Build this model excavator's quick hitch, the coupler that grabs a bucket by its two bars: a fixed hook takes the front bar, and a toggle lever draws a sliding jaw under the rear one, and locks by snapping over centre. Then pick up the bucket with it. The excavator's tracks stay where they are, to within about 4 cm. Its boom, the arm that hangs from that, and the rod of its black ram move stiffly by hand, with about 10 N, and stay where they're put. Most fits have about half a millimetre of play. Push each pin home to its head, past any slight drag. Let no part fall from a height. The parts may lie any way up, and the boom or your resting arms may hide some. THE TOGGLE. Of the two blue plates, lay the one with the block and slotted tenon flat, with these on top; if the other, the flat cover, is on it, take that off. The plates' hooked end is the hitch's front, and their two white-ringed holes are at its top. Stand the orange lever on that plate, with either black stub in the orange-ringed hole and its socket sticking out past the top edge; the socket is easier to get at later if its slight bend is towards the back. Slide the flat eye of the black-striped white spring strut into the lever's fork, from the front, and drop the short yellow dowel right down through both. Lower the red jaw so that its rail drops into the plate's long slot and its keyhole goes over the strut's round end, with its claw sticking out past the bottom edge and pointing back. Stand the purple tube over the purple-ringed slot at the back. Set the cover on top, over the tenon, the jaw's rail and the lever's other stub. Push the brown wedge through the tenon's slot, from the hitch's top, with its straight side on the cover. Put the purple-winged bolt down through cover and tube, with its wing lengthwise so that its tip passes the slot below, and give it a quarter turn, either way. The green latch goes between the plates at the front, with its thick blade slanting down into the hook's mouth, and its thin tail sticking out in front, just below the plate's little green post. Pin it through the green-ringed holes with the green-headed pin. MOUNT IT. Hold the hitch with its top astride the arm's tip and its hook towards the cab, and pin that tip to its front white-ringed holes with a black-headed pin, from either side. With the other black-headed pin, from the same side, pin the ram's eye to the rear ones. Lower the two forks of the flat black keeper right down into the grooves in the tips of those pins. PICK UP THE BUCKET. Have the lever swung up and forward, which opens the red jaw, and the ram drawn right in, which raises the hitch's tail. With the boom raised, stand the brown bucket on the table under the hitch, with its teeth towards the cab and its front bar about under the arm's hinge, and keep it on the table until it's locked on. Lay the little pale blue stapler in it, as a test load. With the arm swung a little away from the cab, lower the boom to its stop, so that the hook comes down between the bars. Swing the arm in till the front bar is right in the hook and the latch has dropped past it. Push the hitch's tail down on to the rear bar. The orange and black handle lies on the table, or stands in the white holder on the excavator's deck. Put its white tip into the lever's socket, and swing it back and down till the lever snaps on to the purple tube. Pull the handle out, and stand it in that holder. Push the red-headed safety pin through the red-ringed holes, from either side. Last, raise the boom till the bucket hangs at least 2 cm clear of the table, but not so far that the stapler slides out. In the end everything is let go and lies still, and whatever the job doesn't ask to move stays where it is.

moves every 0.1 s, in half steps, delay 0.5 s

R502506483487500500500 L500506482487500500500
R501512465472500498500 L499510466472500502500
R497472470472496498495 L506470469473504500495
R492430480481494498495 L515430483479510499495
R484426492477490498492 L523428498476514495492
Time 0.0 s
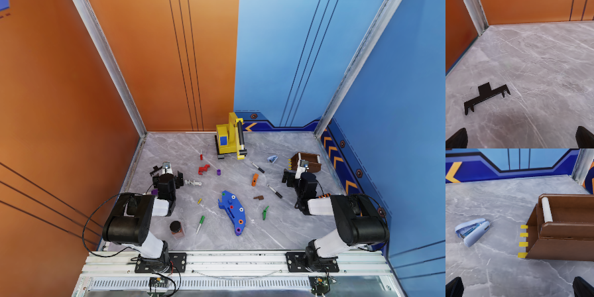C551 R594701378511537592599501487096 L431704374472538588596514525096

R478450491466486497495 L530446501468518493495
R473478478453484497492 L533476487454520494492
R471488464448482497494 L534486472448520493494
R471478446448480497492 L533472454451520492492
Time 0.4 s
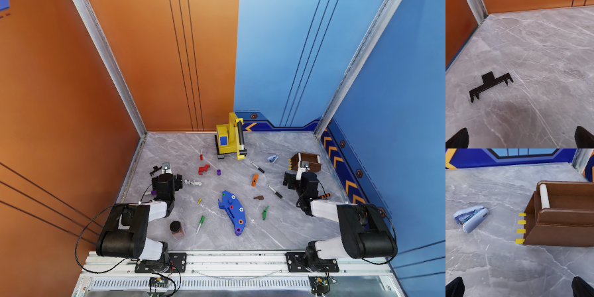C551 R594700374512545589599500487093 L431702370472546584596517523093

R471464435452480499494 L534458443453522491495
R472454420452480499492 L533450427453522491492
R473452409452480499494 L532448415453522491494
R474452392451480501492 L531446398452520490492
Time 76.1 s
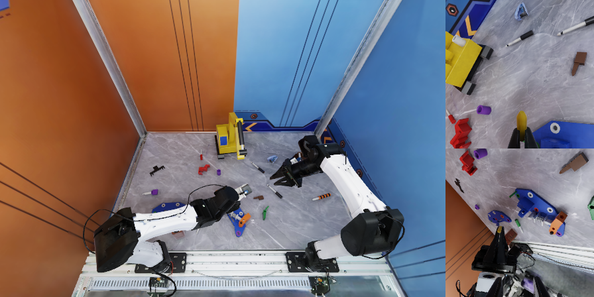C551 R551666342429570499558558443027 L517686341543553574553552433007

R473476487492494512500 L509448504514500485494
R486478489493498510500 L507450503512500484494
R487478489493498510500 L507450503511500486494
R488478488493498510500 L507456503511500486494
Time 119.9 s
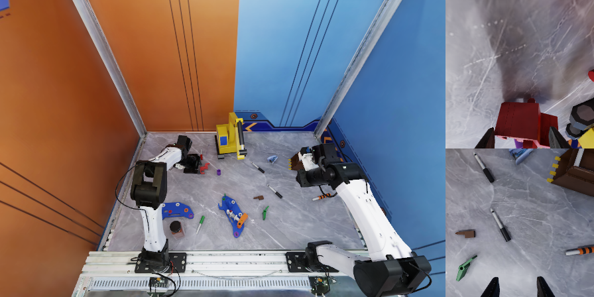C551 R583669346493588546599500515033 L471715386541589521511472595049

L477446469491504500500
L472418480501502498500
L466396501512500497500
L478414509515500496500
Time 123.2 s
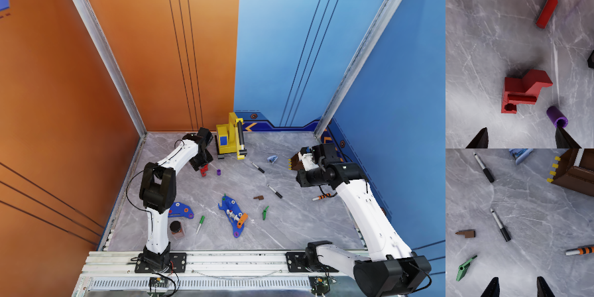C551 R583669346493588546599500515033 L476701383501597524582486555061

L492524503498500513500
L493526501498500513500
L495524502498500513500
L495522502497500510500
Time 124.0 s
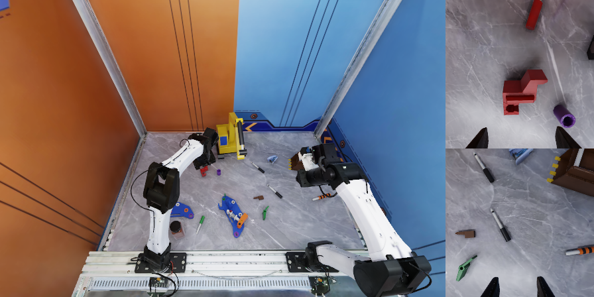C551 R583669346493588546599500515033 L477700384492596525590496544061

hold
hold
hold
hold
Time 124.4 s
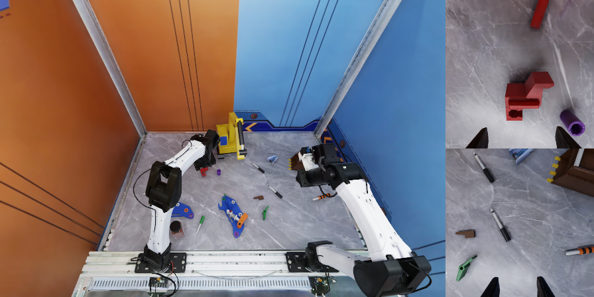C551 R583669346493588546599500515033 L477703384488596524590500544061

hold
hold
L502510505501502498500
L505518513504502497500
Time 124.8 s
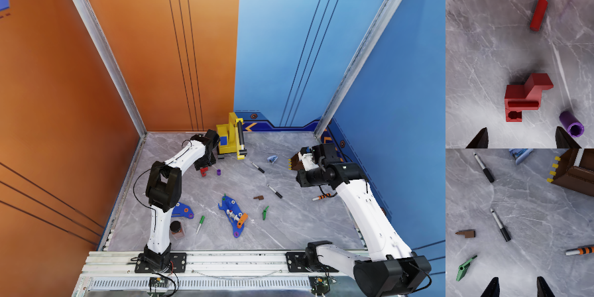C551 R583669346493588546599500515033 L477703384488596525590500544061

L504538515
L500554513500502500500
L497558512
L496556513
L495544511497500501500
L494536508
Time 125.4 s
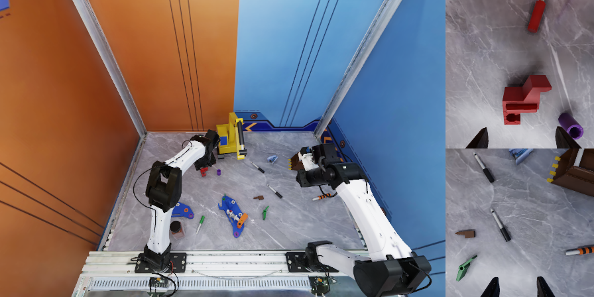C551 R583669346493588546599500515033 L477704385489596526590499543061

L494526504
L493520501
L494514504
L494512504
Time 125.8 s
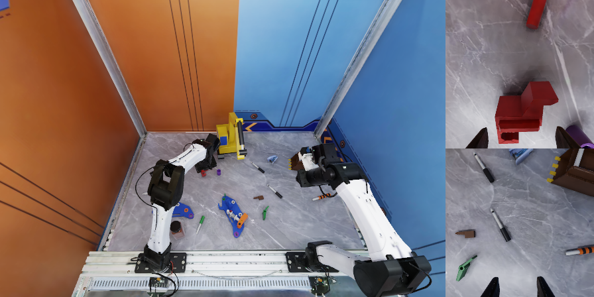C551 R583669346493588546599500515033 L477711386489596526591500542061

L493512501
L493510501
L496506500
hold
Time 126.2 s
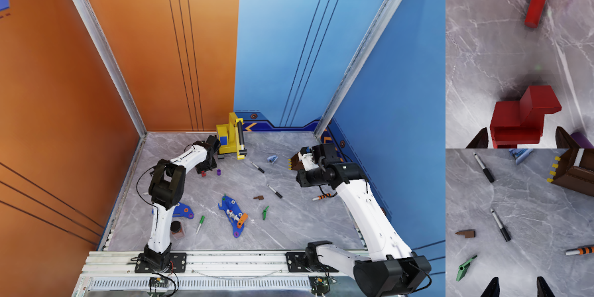C551 R583669346493588546599500515033 L477713386489596526591499541061

hold
hold
hold
L503500499498500499460
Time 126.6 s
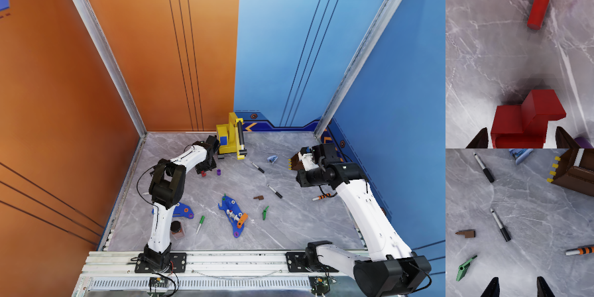C551 R583669346493588546599500515033 L477715387488596526591500542061

L501500498498500499460
L501500498498500499460
L503500499498500499460
L503500499498500499460
R489496508505494503500 L504486495496502498490
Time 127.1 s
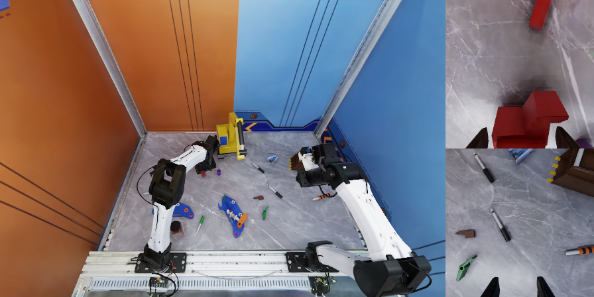C551 R583669346493588546599500515033 L476715387488596525591500542061

R476492517510486507500 L506472492495504497490
R452488530517474515508 L530442497506518483490
R432486540524462520508 L555412506520534467490
R407484546530448525509 L570384494534548457490
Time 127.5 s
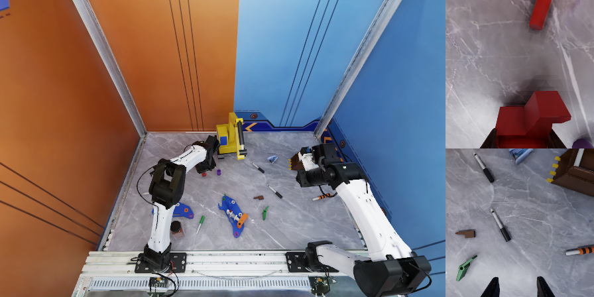C551 R583669346493588546599500515033 L476715386488596525591500542043

R387486546534436530505 L576358481545556448490
R374484540538426532506 L576348467552564447490
R371478533543422532500 L578348462558568448490
R370468522549420532507 L574358453564570451490
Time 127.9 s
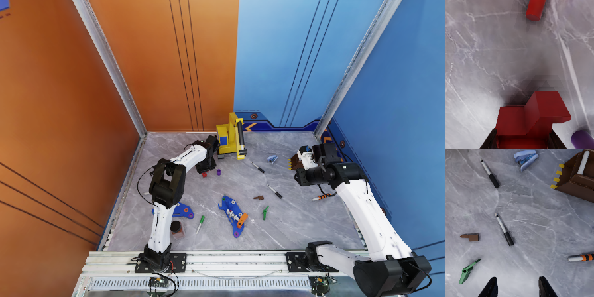C551 R581668349488586550598503519039 L478714385492597522592499539043

R370460511551418533505 L572360443567572452490
R377454497555418533506 L569360435573574455490
R383450486558418532500 L565356429579574456490
R391450468560418531507 L562360430586574459490
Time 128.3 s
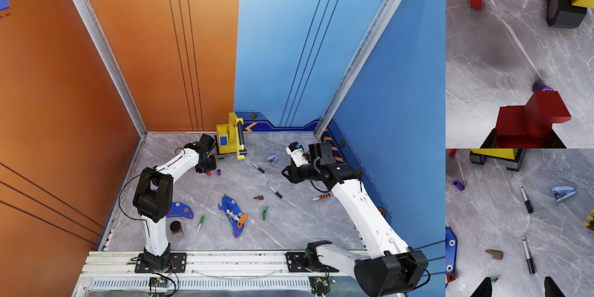C551 R568666355463575555589510545047 L486700378520592533596474514043

R396448457560416531505 L560364431592574462490
R408450442562418532507 L561372443596574466490
R415454432564418533500 L560378449599572470490
R431464422559422530505 L561382456602570473490
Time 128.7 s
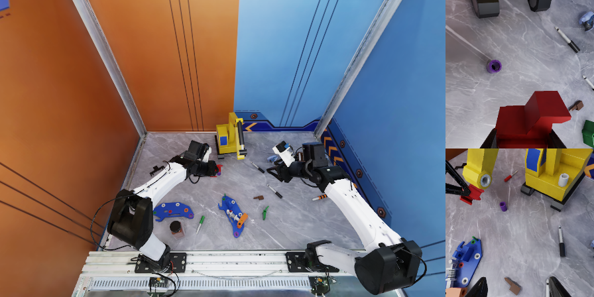C551 R551663357435557550566509575055 L493687366550576541586456476043

R441468420557428530500 L558384457605568475490
R458478426546440524500 L554384453610566475490
R469488432539448521500 L547386445612564474490
R479496448526462515500 L539396437610560475490
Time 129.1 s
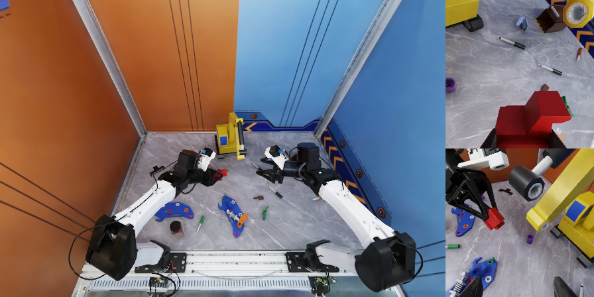C551 R537657352413535534534494594063 L500676354574553541565457437043

R486506460515472510500 L536404431605556475490
R491510472509482504500 L528418433593548478490
R493512479504486502500 L521428439580540481490
R495514482502490501500 L513440451561530485490
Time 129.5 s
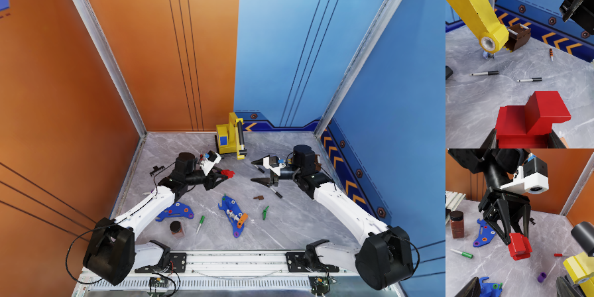C551 R529653344402518512507473596066 L506668350589532532539481410043

R494514484499490502500 L507452461546522487490
R496512485497492501500 L506460469534514490490
R496514485497492501500 L503464475527510491490
R497512488497494501500 L503466479522508491490
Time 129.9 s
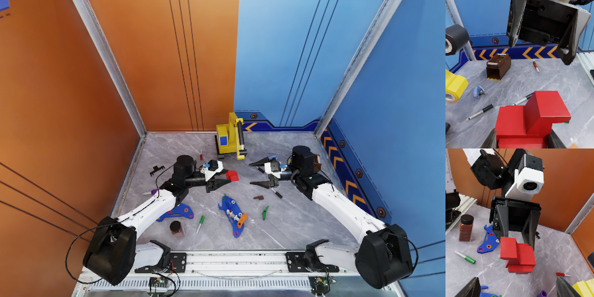C551 R528652340401513503499465594066 L510663344596517520518511402043

R498510490 L503466479520508492490
R500504496 L502466481520506492490
L502470483517506493490
L501474489512504494490
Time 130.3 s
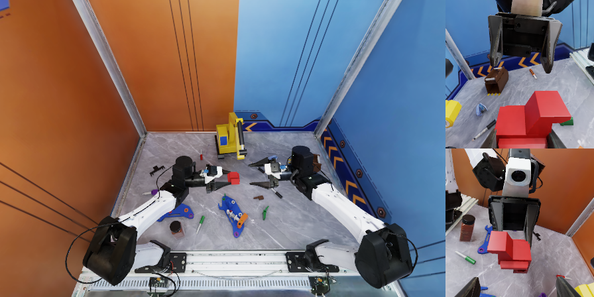C551 R527652339401512501497463593066 L511660340599511512509528404043

L500486496506502496490
hold
hold
hold
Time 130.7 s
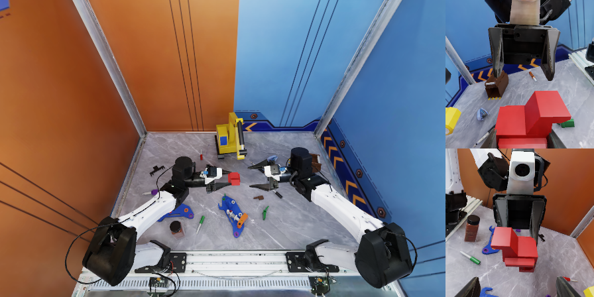C551 R527653338401512499495464593066 L512658339599508510507532406043

hold
hold
hold
hold
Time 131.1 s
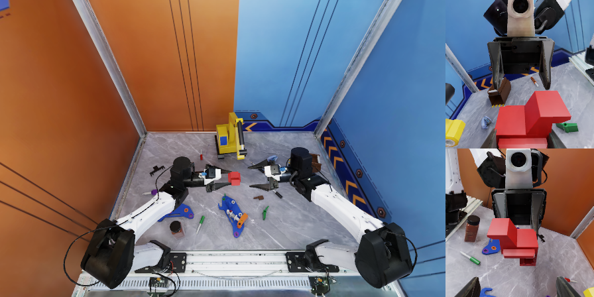C551 R527653338401512499495464593066 L512655338599505509506537407043

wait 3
R487496505
R472492509502502501500
R459494507
R454494509
R456492512502506501500
R460492514502508501500
R466494515502506501500
R470492512
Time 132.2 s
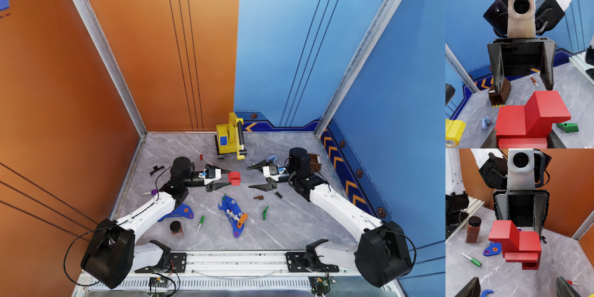C551 R525654337401511497493464593066 L512655338599505509506537407043

R479490512
R488486512504506502500
R493484514504506502500
R496486513504504502500
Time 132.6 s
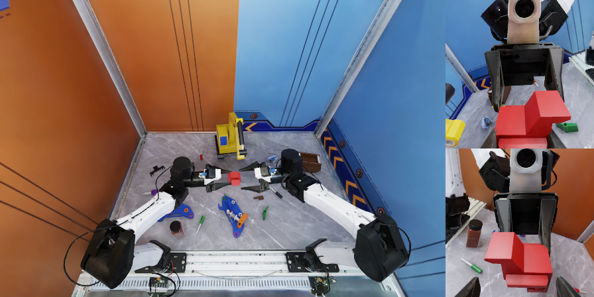C551 R518655336401512495491465593066 L512655338599506509506537407043

R496486513504504502500
R496486513504504502500
R497484512504504502500
R497484510
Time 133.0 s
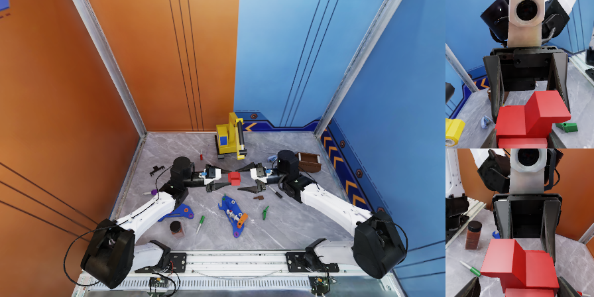C551 R515656336401512495491466593066 L512655338599506509507537407043

R497490505
hold
hold
hold
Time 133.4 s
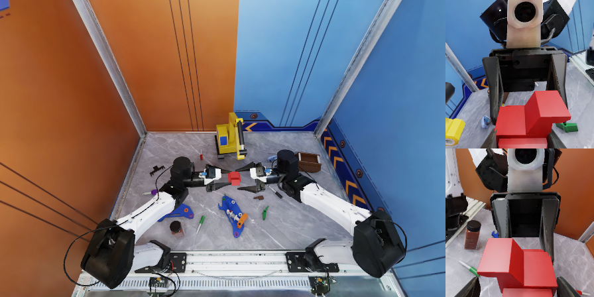C551 R515655336401512496492466594066 L512655338599506509507537407043

hold
R501500498500500500460
R501500498500500500460
R501500498500500500460
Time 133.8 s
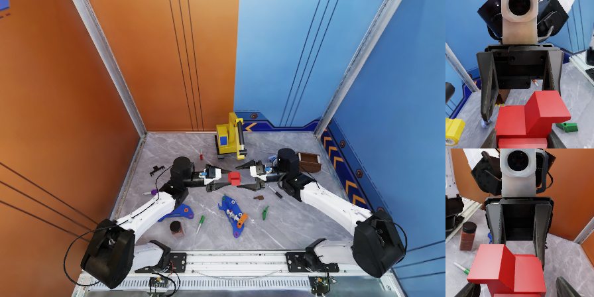C551 R515654337401511497493464593066 L512655338599506509507537407043

R501500498500500500460
R501500498500500500460
R501500498500500500460
hold
